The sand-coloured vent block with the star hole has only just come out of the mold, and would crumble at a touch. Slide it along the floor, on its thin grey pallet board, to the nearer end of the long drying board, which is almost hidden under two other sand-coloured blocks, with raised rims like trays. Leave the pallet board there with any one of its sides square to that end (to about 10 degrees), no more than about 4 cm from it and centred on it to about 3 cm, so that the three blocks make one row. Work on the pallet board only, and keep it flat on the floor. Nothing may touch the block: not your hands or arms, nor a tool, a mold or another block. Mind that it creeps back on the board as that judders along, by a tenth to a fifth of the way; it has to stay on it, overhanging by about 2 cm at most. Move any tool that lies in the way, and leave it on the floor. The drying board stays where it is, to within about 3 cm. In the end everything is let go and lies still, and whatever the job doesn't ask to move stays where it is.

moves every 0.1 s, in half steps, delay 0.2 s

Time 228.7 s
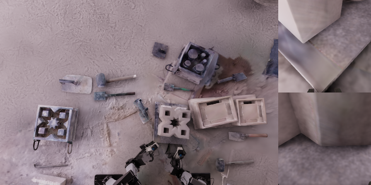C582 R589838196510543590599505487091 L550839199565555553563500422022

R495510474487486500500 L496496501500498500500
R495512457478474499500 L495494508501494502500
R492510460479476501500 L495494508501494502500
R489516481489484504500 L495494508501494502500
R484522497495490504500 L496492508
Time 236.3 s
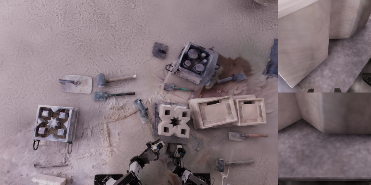C582 R589842196503550586600506493091 L561830204572545553561496421023

R490392612546530509500 L507512495
R492392612546530509500 L506506498
R492392612546528509500 L504500500
R492392612546528509500
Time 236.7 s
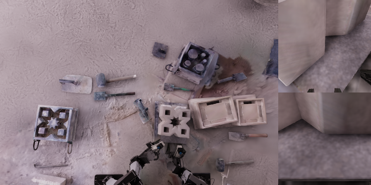C582 R589842196504550587600506492091 L562832203573546551559496420023

R492392612546528509500
R492392612546528509500
R492392612546528509500
R500500500500500500500
hold
R501504502
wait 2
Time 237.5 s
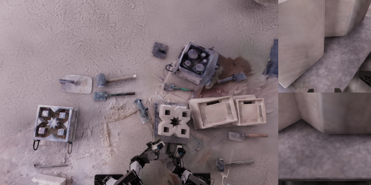C582 R589842196504550587600506492091 L562832203573545551559496419023

hold
hold
L485502495498494507500
L471502491497490514500
L459500487494484519500
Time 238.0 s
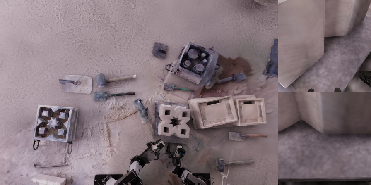C582 R589842196504548587600506492091 L562832203573546551559495419023

L452482490500480517500
L444486493502484512500
L440502494503488508500
L440514494500490506500
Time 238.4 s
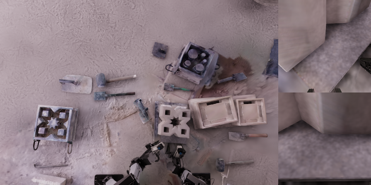C582 R589842196504548587600506492091 L559833200566554552562498422023

L449512495501494504500
L455506499503494501500
L456504503503494501500
L462506501500496504500
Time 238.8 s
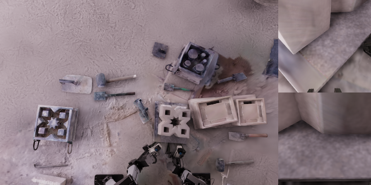C582 R589842196504548587600506492091 L554834198565555553564499423023

L468510501500496504500
L475514501
L477520500
L474528499498498507500
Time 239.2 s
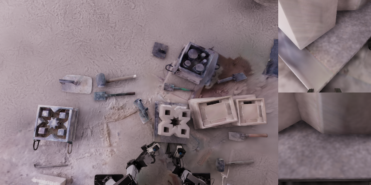C582 R589842196504548587600506492091 L552834199564553555565499424023

L471528496497498510500
L473520497498498507500
L473516497498498507500
L473518497498498507500
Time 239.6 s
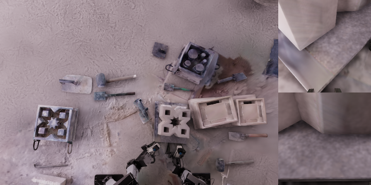C582 R589842196504548587600506492091 L552835199565553555565499424023

L471518498499498509500
L478514499498498507500
L487506500
L494504500
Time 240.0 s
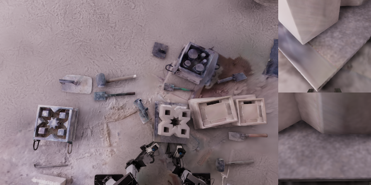C582 R589842196504548587600506492091 L550837199564554555566500425023

L496502500
hold
hold
hold
